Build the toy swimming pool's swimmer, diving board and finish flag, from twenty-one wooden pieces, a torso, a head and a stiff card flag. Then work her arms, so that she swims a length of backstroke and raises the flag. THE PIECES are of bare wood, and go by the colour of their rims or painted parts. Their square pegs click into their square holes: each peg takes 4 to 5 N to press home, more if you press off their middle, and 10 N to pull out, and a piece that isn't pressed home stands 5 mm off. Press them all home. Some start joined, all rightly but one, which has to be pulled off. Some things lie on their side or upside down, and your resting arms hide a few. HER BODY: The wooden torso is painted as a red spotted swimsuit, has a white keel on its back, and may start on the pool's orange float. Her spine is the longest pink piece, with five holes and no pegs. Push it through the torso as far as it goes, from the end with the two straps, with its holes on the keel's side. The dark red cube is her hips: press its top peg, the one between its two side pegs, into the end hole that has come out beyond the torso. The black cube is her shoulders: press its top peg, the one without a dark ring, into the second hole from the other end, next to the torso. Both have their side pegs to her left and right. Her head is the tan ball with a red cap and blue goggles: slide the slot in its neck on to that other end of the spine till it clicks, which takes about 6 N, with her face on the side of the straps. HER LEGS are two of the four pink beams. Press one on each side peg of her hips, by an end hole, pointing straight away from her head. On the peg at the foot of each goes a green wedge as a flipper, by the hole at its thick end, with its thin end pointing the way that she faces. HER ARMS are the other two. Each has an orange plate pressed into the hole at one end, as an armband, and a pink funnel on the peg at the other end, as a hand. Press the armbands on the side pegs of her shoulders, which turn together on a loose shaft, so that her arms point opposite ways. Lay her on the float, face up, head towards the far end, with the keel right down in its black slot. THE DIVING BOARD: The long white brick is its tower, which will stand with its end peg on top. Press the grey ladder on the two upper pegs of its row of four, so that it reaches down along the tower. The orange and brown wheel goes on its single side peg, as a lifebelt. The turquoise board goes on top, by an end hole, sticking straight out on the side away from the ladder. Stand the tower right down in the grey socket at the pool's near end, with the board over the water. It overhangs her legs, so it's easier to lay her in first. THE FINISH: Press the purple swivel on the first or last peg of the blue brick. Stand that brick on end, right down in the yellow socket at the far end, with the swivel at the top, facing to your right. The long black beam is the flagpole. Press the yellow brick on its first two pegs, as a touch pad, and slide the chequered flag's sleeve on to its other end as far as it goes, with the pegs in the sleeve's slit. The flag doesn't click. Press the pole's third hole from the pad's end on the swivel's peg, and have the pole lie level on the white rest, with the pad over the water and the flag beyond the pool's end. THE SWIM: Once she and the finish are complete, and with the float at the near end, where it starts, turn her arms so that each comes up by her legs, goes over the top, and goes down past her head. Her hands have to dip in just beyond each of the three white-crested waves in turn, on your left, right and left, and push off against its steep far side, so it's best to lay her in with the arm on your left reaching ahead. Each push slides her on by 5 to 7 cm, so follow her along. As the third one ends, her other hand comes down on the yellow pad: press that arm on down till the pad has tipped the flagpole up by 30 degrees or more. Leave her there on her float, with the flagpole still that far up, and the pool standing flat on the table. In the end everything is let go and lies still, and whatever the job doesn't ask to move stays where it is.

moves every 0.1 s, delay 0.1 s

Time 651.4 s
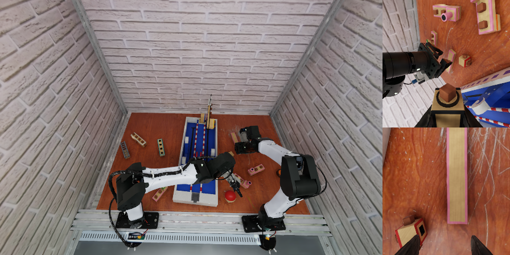C551 R574712376487589545599507515056 L546678337557559558440577479031

R510507514507501496500
R510507511506501496500
R510505511505501496500
R510504511505501496500
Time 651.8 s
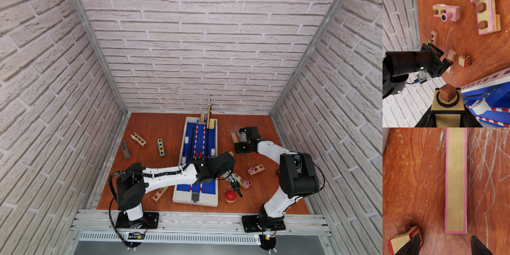C551 R574714378487588546599506516056 L546678337557559558440577479031

R510503510505502496500
R510501509505502497500
R510499509505502497500
R510500508505502497500
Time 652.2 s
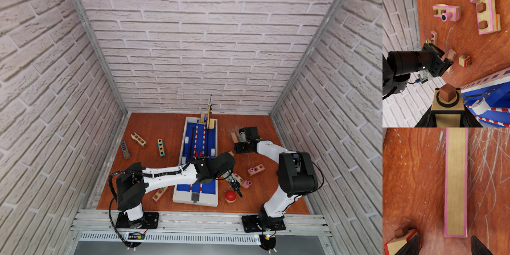C551 R574715378487588546599506516056 L546678337557559558440577479031

R510500507504502497500
R510500507504502497500
R510500507504502497500
R510500507504502497500
R510500507504502497500
R510500507504502497500
R510500507504502497500
R509501506504502497500
R506501504503501497500
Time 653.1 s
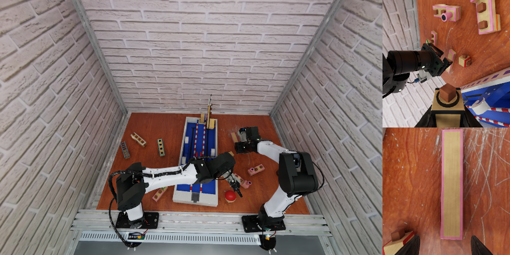C551 R575715379489587548599504515056 L546678337557559558440577479031

R503501502
R501500502
hold
hold
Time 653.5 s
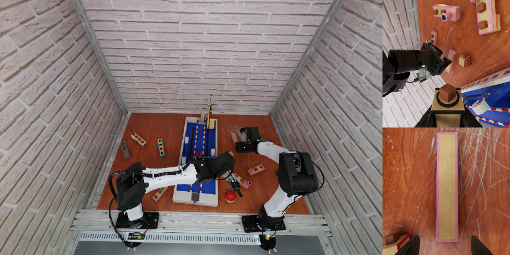C551 R576715380490586550599503514056 L546678337557559558440577479031

hold
hold
R500507502
R500512504
R500515505
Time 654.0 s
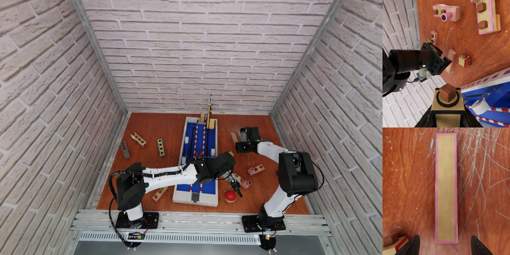C551 R576717381491586550599502514056 L546678337557559558440577479031

R500510504
R500506505
R499503506
R499506506
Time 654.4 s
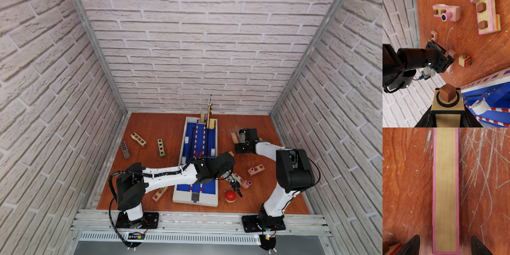C551 R576720381491587549599502515056 L546678337557559558440577479031

R499507505
R499507505
R499505504
R500503503
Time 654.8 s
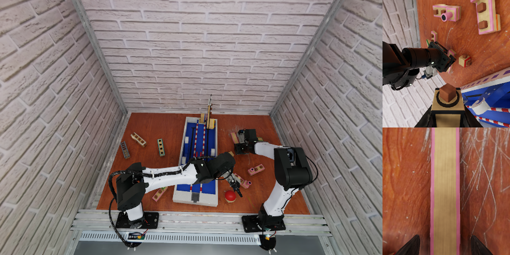C551 R576723382491587549599502515056 L546678337557559558440577479031

R500501502
hold
hold
hold
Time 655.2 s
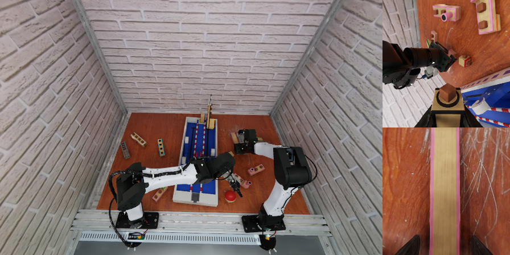C551 R576723383491586550599502515056 L546678337557559558440577479031

R500500500499500500460
R500500500499500500460
R500500500499500500462
R500500500499500500470
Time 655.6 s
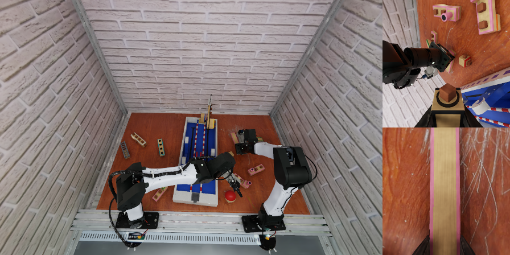C551 R576723383491586550599502515031 L546678337557559558440577479031

R500500500499500500470
R500500500499500500470
hold
hold
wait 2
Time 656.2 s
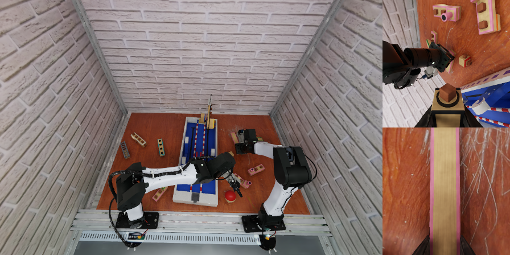C551 R576723383491586550599502515031 L546678337557559558440577479031

hold
hold
R499483499500500501490 L498496501498497492490
R499466498 L497492502497495484490
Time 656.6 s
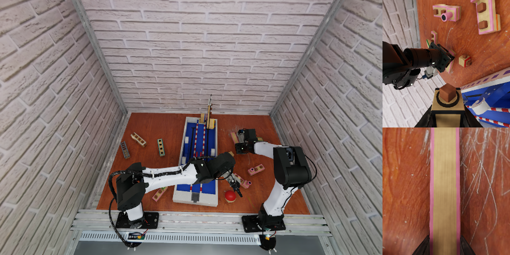C551 R576723383491587549599502515031 L546678337557559558441578479031

R492447491504500508490 L493486503494492474490
R486431484509499515490 L489479503492491466490
R475419477515498524490 L488469502491491460490
R468420470516496531490 L488463500491492456490
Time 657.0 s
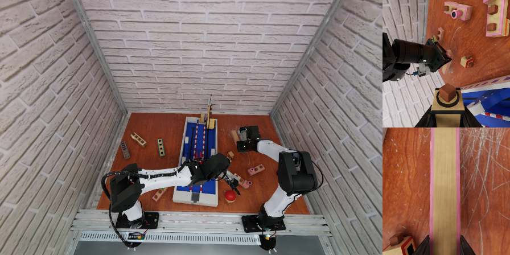C551 R574707380484583553598509516031 L542677338564548560462587470031

R462429462513493536490 L485461497490494454490
R459433460512491538490 L482460495490495453490
R456433458511487539490 L478459493490497453490
R454431457511484540490 L474457490490499452490
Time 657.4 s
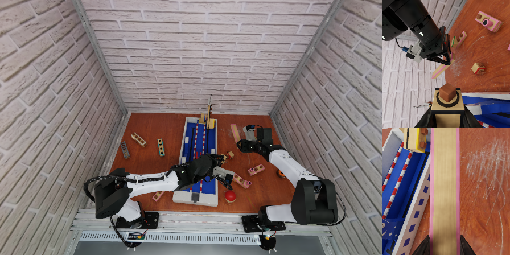C551 R564687368457566561590537524031 L535670337574527561501591459031

R453429455510480540490 L469456487491502452490
R452429453510477539490 L464456483492503452490
R451430451509474538490 L461457480493505454490
R452430449509471536490 L459458477493507455490
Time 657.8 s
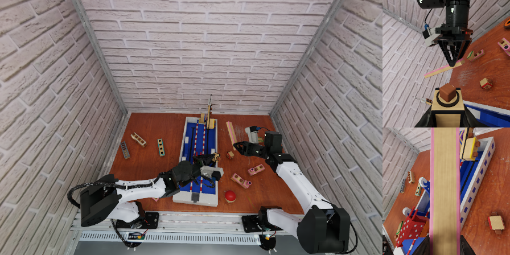C551 R552670356428542556567563539031 L525662334579501561537579451031

R453433447509468533490 L462462478495508461490
R452435444509465530490 L465467479496508466490
R458444446508466525490 L475474483498507474490
R464451450508468520490 L483481487498506481490
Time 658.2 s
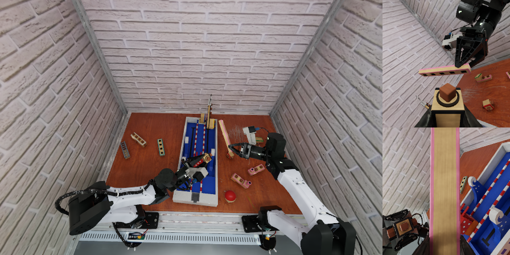C551 R538654343407516533533577555031 L514653329579478557557560445031

R472462457508474515490 L490488491499505487490
R477470463508478511490 L492493493499504491490
R482480470508484508490 L494497495499503494490
R485486476507488506490 L497500496499502496490
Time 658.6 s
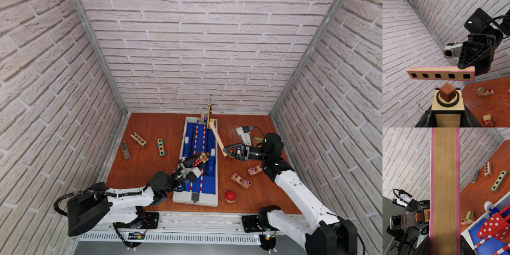C551 R530646334401504513511578562031 L512648327578469555562553442031

R488492481506492504490 L500502498499502498490
R489495485505494503490 L503503500
R491496488505496503490 L506504501
R493497490505498503490 L507502501
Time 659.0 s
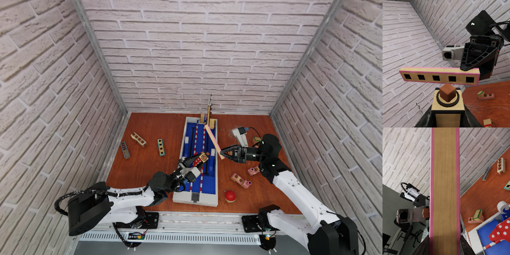C551 R526646330400502506505577563031 L512648328577468555562552442031

R494497492505499503490 L506499501
R495496493505500502490 L506498500
R497494494506500502490 L504500500
R498494495506500502490 L503501500
